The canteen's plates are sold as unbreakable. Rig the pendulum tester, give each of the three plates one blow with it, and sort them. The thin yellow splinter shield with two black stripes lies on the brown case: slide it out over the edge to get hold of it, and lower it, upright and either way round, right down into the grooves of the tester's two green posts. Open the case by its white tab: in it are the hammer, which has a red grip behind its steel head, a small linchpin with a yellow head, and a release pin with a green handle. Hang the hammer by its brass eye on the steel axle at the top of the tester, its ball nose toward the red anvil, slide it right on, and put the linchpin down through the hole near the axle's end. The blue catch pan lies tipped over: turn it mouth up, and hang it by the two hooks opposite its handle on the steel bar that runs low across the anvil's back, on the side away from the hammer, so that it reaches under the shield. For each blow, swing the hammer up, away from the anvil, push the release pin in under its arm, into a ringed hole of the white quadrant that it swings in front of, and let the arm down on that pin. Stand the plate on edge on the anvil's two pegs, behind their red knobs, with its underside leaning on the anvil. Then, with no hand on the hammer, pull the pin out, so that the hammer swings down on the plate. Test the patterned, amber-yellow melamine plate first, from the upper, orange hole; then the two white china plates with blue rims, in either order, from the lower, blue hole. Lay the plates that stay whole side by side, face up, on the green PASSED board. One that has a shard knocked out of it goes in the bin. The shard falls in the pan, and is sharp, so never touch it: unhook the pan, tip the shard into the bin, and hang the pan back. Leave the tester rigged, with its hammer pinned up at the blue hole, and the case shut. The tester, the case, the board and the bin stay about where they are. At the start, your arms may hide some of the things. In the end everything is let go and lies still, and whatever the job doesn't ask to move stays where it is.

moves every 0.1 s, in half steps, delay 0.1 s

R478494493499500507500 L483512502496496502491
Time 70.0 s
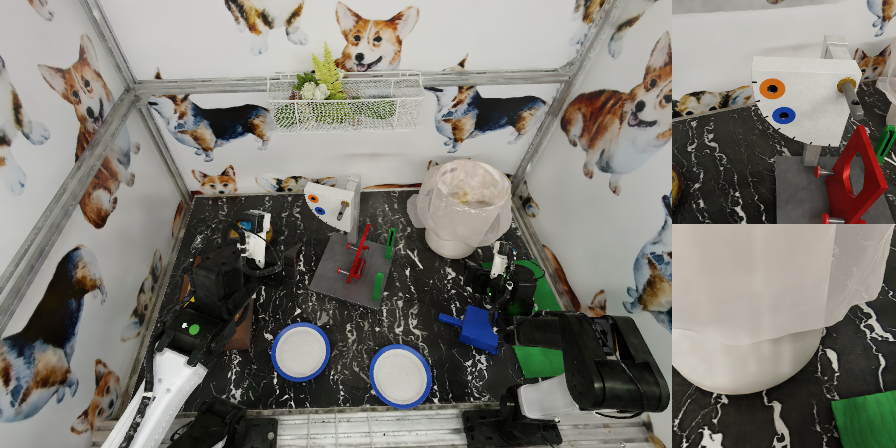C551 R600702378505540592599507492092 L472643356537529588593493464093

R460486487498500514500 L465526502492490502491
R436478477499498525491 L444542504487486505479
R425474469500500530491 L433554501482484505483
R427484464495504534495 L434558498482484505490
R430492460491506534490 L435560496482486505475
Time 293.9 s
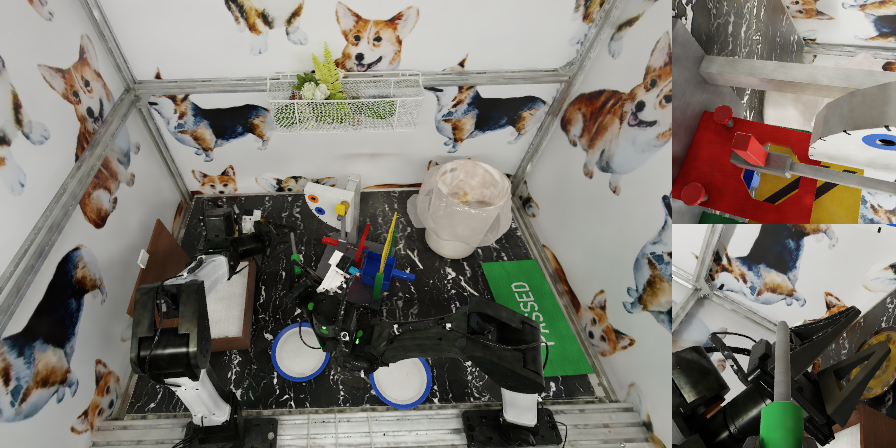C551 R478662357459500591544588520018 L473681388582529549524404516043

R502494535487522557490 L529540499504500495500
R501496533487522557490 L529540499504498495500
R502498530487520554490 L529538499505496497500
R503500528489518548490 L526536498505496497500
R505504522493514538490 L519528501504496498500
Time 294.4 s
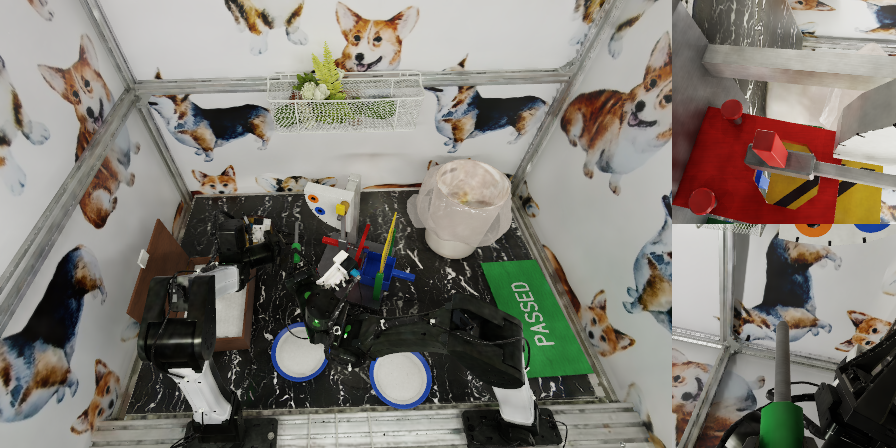C551 R478660362470495595514599510018 L479688386584526548521403515043

R503508519493512531490 L509516504
R500510518492510529490 L503508505
R499508519491510527490 L502508504
R499508519493510526490 L503512501
R499510519493510526490 L502514499
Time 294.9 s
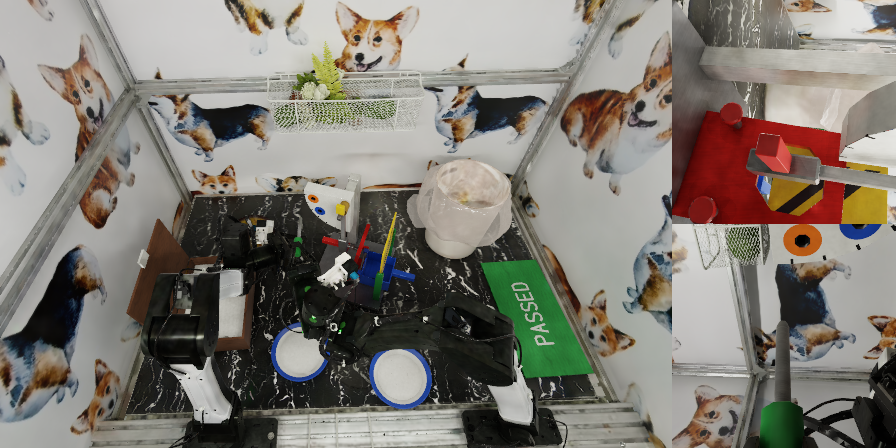C551 R479658365476492597495600507018 L480688387583524550521403512043

R499514519492510524490 L504514498
R496516518492510524490 L504514498
R498514517494510523490 L504516498
R498514517494510523490 L504516498
R498516517495510521490 L504516498
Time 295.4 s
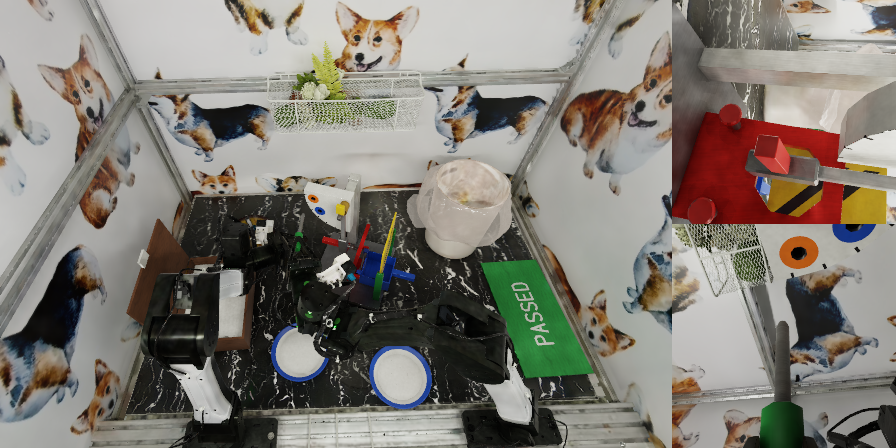C551 R479657367482491598479598505018 L480688387583524550521403512043

R498516513496508513490 L504516498
R497518511497506506490 L504516498
R497518506 L504514498
R494518505 L504512498
R494518505 L504512498
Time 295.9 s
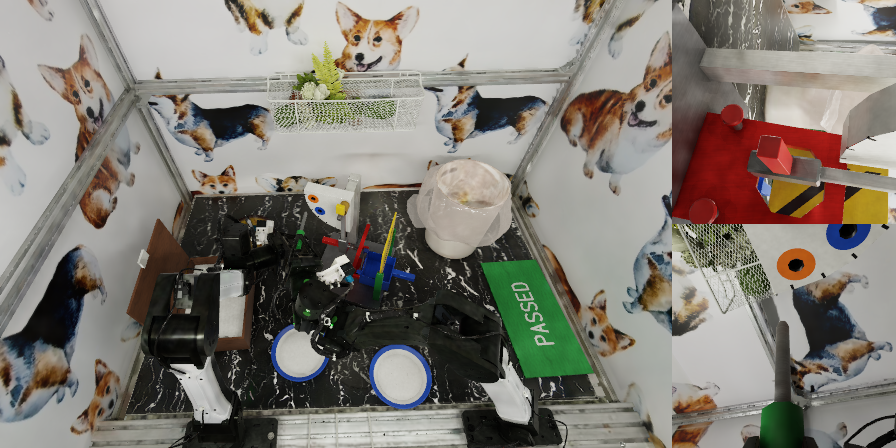C551 R480657368486491599472596505018 L480688387583524550521403512043

R494518505 L504512498
R494518505 L502512499
R494520505 L501512497
R494518505 L500506500
R497514504 L500502500
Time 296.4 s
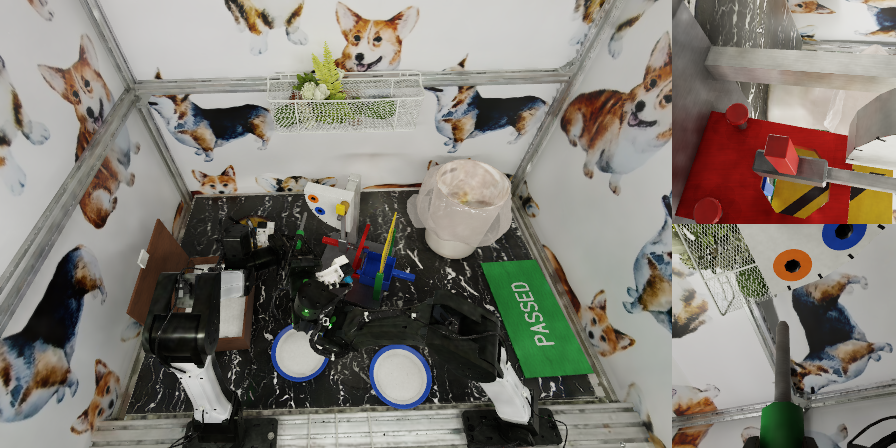C551 R479658369487491599472596505018 L480690387583525550521403513043

R497508504
R498506501
R498506501
R498506501
R496506502
R496506502
R498506501
R498508501
R498510501
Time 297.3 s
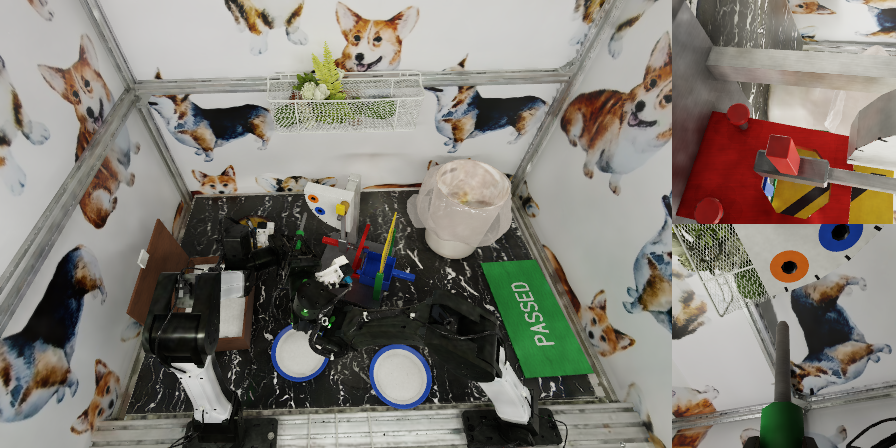C551 R479658369487491599472596505018 L480690387583525550521403514043

R498510501
R498510501 L514506506504500495500
R498510501 L529510512507502492500
R498510501 L541514517510502488500
R498508501 L542510521512500485500
R498508501 L537498524515498485500
R498504501 L533488525517498485500
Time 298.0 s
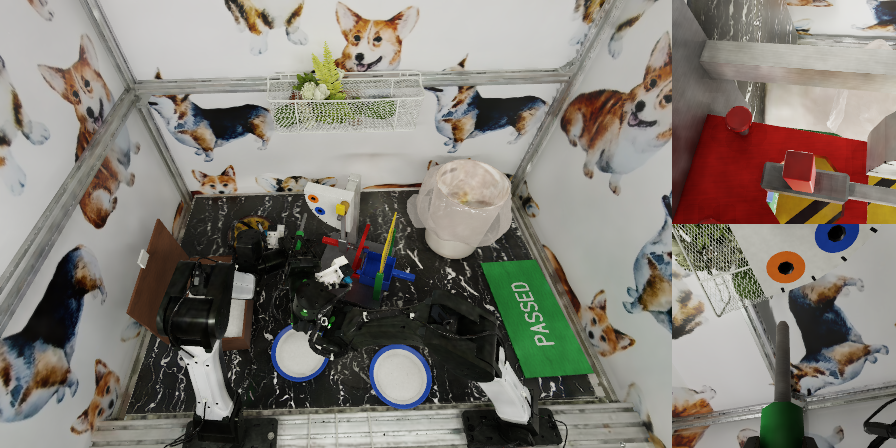C551 R479659369487492599473596504018 L488696389585519549515402511043

L529482525517496485500
L525478527517496485500
L517474525515496490500
L515470524515498490500
L511472521513498491500
